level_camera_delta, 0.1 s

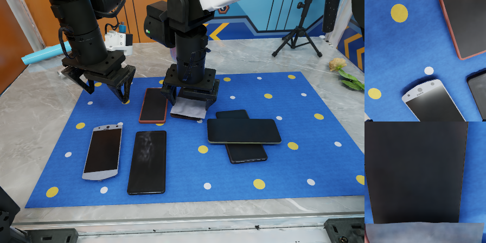R 10 348 419, -1 99 13, 97 4 -23, 78. L -172 286 388, 3 100 7, 92 0 -40, 90. Camera 392, -2 70 72, 100 3 0

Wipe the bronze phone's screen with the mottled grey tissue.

R498506501500500501489 L500500500500500500499
